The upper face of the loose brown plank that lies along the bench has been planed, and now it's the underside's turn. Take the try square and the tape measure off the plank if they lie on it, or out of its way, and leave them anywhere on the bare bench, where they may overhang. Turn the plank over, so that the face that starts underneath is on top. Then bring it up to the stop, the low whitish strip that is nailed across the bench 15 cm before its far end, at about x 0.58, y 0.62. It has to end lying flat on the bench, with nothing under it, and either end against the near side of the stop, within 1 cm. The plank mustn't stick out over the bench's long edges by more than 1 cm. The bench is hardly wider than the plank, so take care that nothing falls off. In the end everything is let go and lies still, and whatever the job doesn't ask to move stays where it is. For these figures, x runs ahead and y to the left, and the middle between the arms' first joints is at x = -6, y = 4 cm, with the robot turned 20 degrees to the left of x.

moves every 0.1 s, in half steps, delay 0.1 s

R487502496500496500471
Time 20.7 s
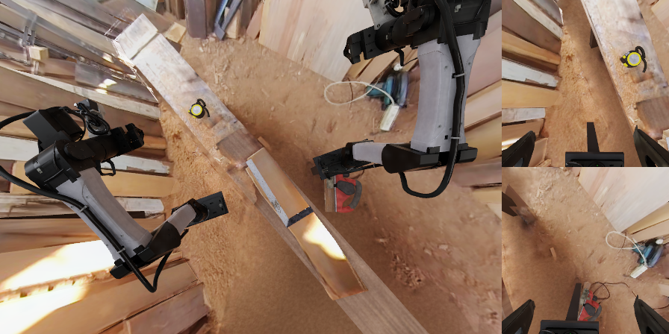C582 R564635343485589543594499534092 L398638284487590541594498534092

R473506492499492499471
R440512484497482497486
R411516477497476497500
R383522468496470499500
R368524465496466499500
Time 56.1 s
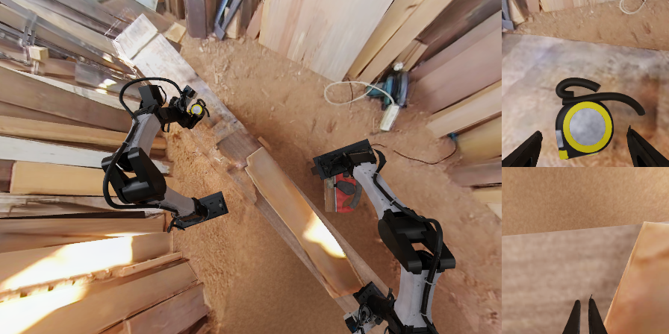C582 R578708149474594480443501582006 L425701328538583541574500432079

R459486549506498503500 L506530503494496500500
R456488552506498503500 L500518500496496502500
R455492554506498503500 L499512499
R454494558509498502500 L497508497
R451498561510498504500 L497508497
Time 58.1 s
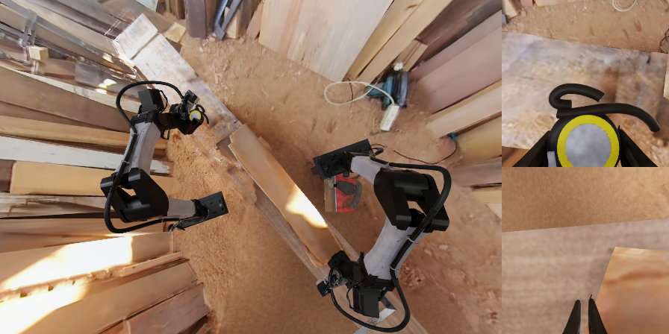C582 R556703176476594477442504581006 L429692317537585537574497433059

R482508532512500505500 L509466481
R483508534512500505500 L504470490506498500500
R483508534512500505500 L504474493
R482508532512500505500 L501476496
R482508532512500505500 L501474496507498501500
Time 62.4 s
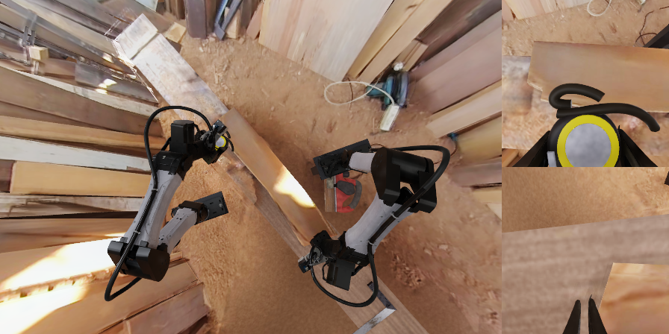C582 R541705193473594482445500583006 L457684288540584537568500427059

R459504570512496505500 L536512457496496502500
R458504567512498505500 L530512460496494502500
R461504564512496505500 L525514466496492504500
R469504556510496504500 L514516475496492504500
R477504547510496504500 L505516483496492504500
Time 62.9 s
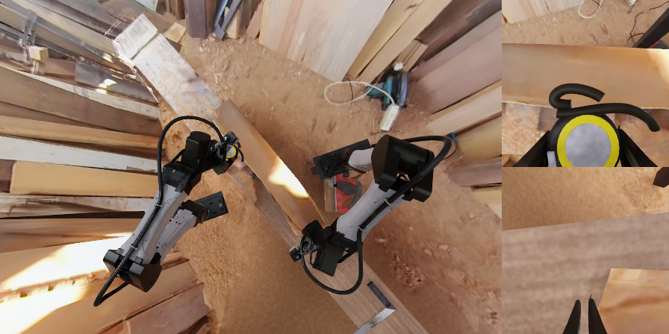C582 R534705202473595483444499583006 L466683280542583536566499425059

R484504536509498505500 L495516493496492504500
R489504530509498505500 L491516498496492504500
R490504529509500505500 L493516499496494504500
R490504529509500505500 L493516499497496506500
R489504530509500505500 L493516499497496506500
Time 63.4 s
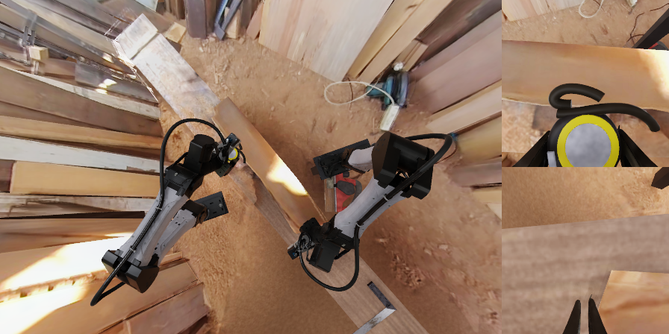C582 R533705203473595482443499582006 L467683278541583537568499426059

R489504530509500505500 L493516499497496506500
R490504529509502505500 L493516499497498506500
R489504530509502505500 L493516499
R489504530509502505500 L493516499
R490504529509502505500 L493516499
R489504530509502505500 L492516500
R489504530509502505500 L493514499
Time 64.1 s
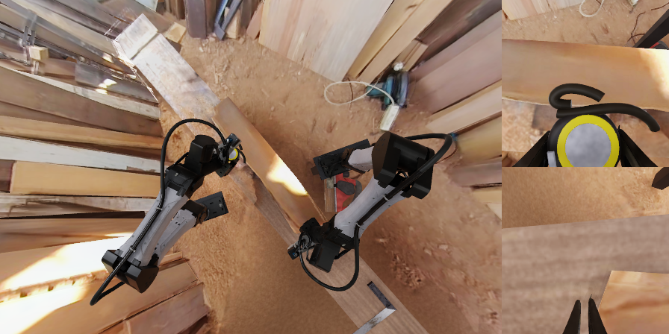C582 R533705203473595482443499582006 L467683278540584537568499427059

R490504529509502505500 L494510500
R490504529509502505500 L496510502
R489504530509502505500 L497510500
R489504530509502505500 L497510500
R489504530509502505500 L496510502
R490504529509502505500 L497508500
R490504529509502505500 L497508500
R490504526509502505500 L497508500
R491504525507502504500 L497508500
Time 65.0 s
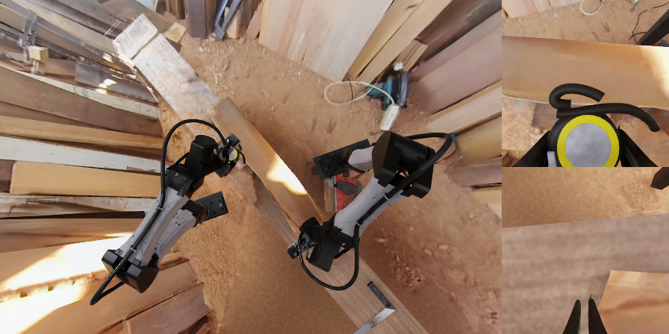C582 R533705204473595482443499582006 L467684278540584537569500427059

R491504525507502504500 L497508500
R491504525509502502500 L497508500
R493506523509502502500 L499506501
R491504522507502504500 L499504501
R491504522507502504500
R491504522507502504500
R497502519507502504500 L500500500
R499502516507502504500 L500500497
R509494508507502504500 L498500490500506500500
R518488500507502504500 L498500485500508500500
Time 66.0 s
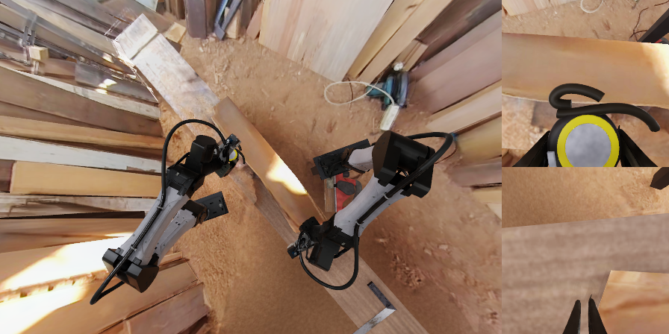C582 R533705204473595482443499582006 L466685278539585536569500427059

R533472502506506503500 L496496478501514499500
R538454502500512503500 L499492475503516497500
R542426510493520502500 L501490472501520496500
R541404518486526504500 L501490472501520496500
R527394532482536505500 L501492472501520496500
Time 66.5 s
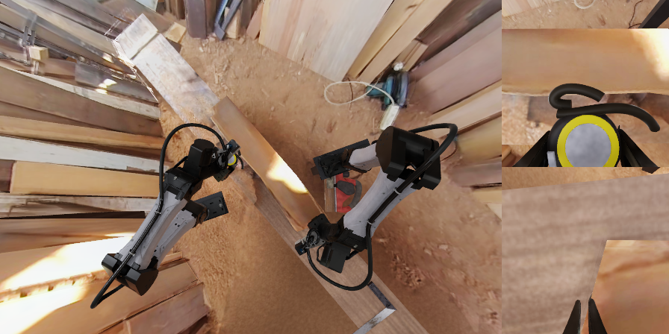C582 R540701211474596493447491584006 L465685273540586533564500423059

R518392537476544506500 L501492472503520494500
R496404558478554504500 L500492470501520496500
R479416572479562505500 L501492469501520496500
R460426587482568505500 L503492470503522494500
R449434599483570507500 L503492470501520493500
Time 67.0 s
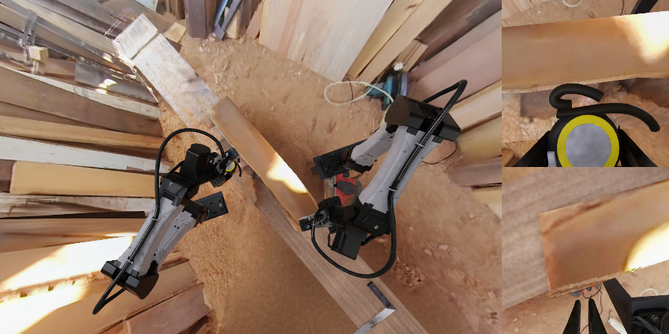C582 R542686229471596500476492597006 L464685268542586528555500417059

R442442607485568508500 L508492464500522494500
R441446608486562509500 L515492460500524494500
R440458615491554508540 L534492447501530493500
R439466620492546506540 L551492431501536493500
R439474622493536505540 L569494414500540494500
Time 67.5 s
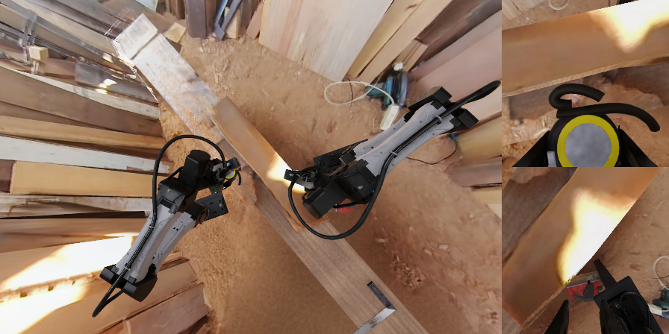C582 R530679257471595513529495596036 L466684260547585523543501410059

R436478620492528503540 L574496408496536496500
R433482611485520508535 L577500408496530499500
R429486606481512512516 L577498414497526497500
R430490596465502525500 L582502415497522500500
R428490589454494534500 L586504419497518503500
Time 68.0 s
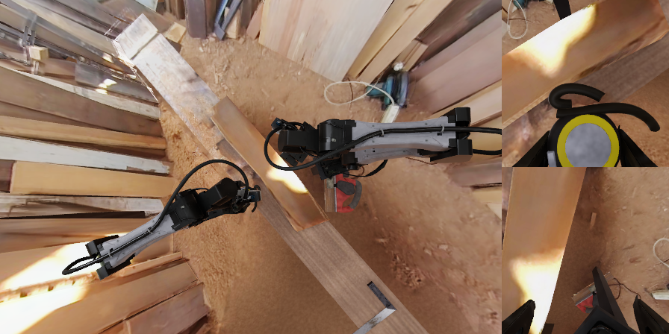C582 R519679289473595519560501580091 L483683239555584505508501400059

R426492576442486547500 L600502421499514501500
R420492565432478558500 L616490424500512497500
R414488557429476568500 L635478424500512492500
R407480553428478575500 L640476421500512492500
R401476548431482578500 L643478418500512492500
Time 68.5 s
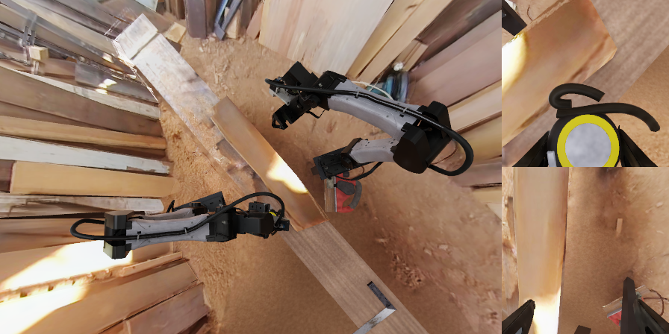C582 R511686313453588489564542565091 L504689219549587493488499401059

R396472547434488580500 L644480417500512492500
R396474541435494579500 L644482417498512490500
R399476538432500576500 L643482416498514490500
R407478532432502568500 L640486416498514490500
R419482527431502559500 L638488414499514489500
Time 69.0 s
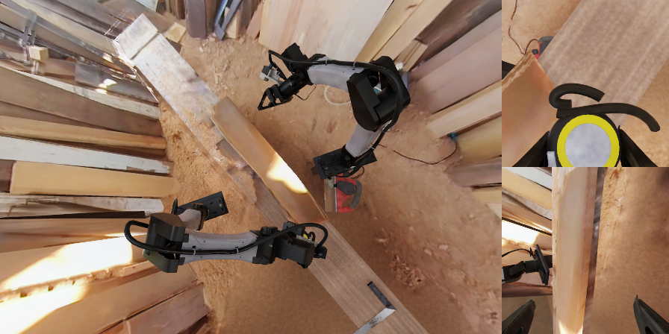C582 R494693327423553465539583540091 L530691201547587487475499403059

R433490515439500545500 L627498421498510490500
R449502500442496532500 L615506426498508490500
R466516481448492516500 L597520439500504492500
R478532464455490503500 L585528447498500493500
R485526463466488499500 L570530461498498493500
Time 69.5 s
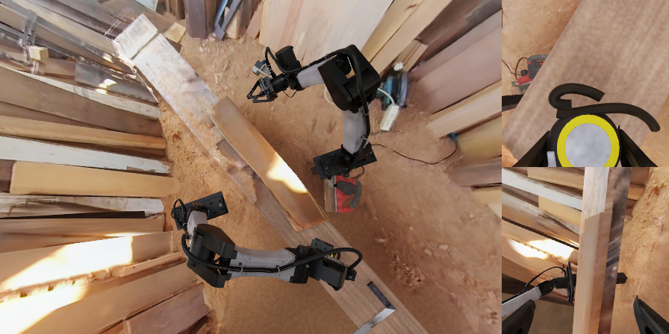C582 R482697336410524463517596520091 L551698186546587483467499406059

R485516465477488501500 L561528468498498490500
R488502468485488505500 L547518480498496490500
R491496471488488505500 L537512485498496490500
R494496471488486505500 L525510490500496494500
R494496471490486505500 L518512495
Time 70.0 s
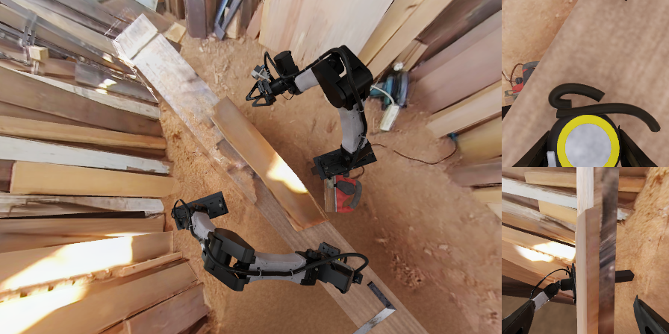C582 R481701335410522462519598512091 L558705182549585482467499406059

R494496471492486506500 L514512496
R493494472492486506500 L514512496
R493494472492486506500 L511512497
R493494472492486506500 L511512497
R493494472492486506500 L511512497
R493494472492486506500 L511512497
R493494472492486506500 L511512497
R493494472492486506500 L507512498
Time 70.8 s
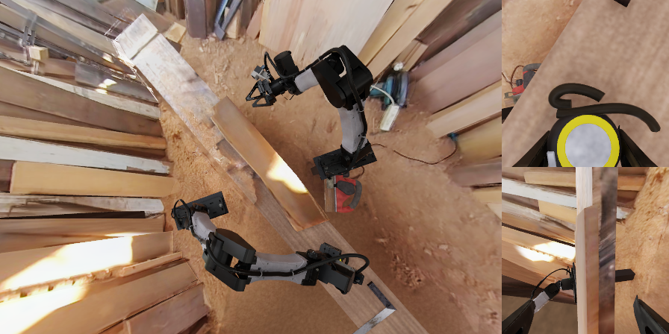C582 R481701334411522461519598511091 L559705181550585482468499405059

R495494479495488506500 L507512498
R497492489497492506500 L503512500
R496492499 L501512501
R496492502 L501512501
R495492503 L501512501
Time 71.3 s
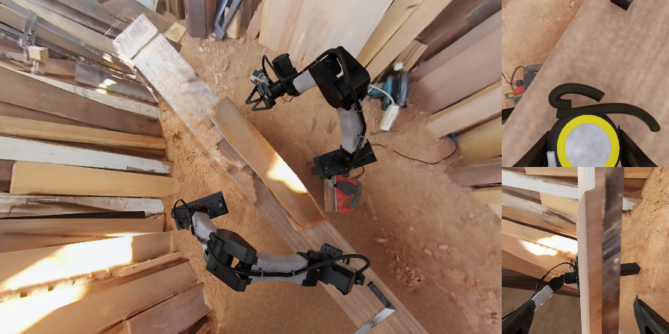C582 R480701330412519456517598508091 L560705181550585482468499405059

R495492503 L501512501
R495492503 L501512501
R495492503 L501512501
R495492503 L500512503
R496494504 L499512501
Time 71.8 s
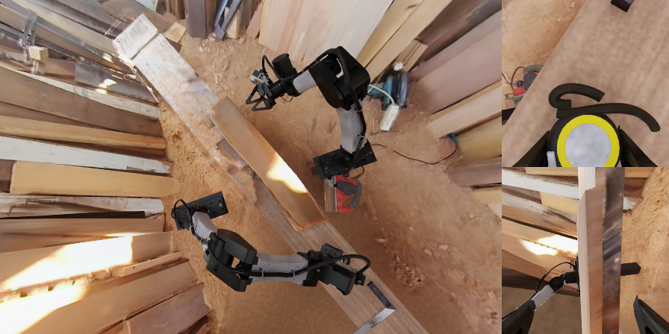C582 R480701330412518455517598508091 L560705181551584482468499405059

R496494504 L497512503
R496494504 L497512503
R496496504 L496512502
R497496506 L496512502
R497496506 L495512503
R497496506 L495512503
R497496503 L495512503
R497498503 L495512503
R495498503 L495512503500500503514
R490498502501502501500 L495512503500500503514
R480502501501504501500 L496506502500500503509
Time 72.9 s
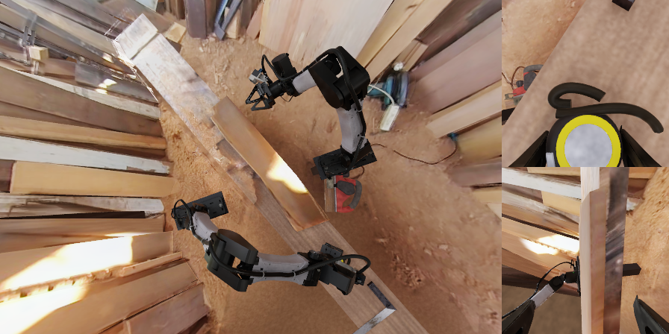C582 R480700331412518455515598509091 L561707181550585483468500405067

R472508499497506497500 L497490500
R467518495494510492500 L497490500
R462522498492512491500 L497490500
R459522501492516491500 L493480502
R458524502491518489500 L489472503
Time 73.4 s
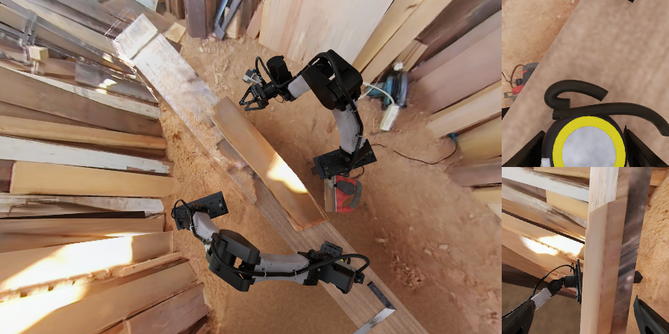C582 R473699329411515456510599513091 L560708181550585483468500405072

R458522505491518489500 L483452507
R459520509492518491500 L475434507
R468514515497516492500 L469410510
R474508517500514494500 L471390512497500492500
R483504519503512497500 L461376516495492490500
